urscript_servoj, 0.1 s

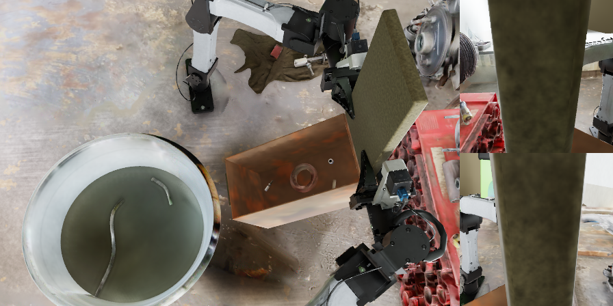R joints 29 87 87 8 -60 4, 284 -77 472, 1 100 7, 100 -2 6, 19. L joints -37 96 97 5 55 -2, 286 15 468, -3 -100 6, -100 3 -6, 19. Camera -13 -329 1199, 6 38 -92, 99 -15 0
servoj([0.5000, 1.5146, 1.5263, 0.1379, -1.0525, 0.0743]) # right
rq_move(203) # right
servoj([-0.6397, 1.6684, 1.6934, 0.0880, 0.9578, -0.0272]) # left
rq_move(203) # left

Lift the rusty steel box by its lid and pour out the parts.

servoj([0.5641, 1.4411, 1.6824, -0.0793, -1.0226, -0.0215]) # right
rq_move(255) # right
servoj([-0.7397, 1.5933, 1.8408, -0.1200, 0.8456, 0.0664]) # left
rq_move(255) # left
